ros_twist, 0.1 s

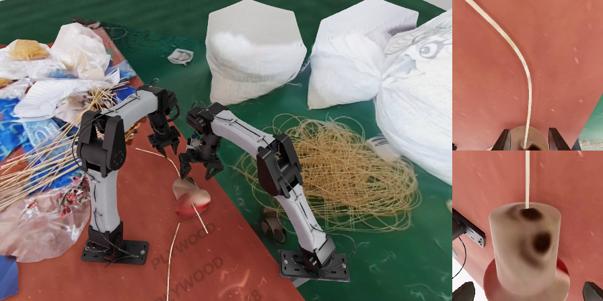R 231 78 106, -45 34 -82, 32 -80 -51, 92. L 337 188 74, -23 -15 -96, 56 -83 -1, 34. Camera -185 -45 869, 57 3 -82, 6 -100 1

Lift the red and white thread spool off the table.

right_twist: {linear: {x: -0.024, y: 0.028, z: -0.036}, angular: {x: -0.01, y: -0.02, z: -0.02}}
right_gripper: {position: 0.092}
left_twist: {linear: {x: -0.021, y: -0.024, z: -0.113}, angular: {x: 0.00, y: 0.00, z: 0.00}}
left_gripper: {position: 0.034}
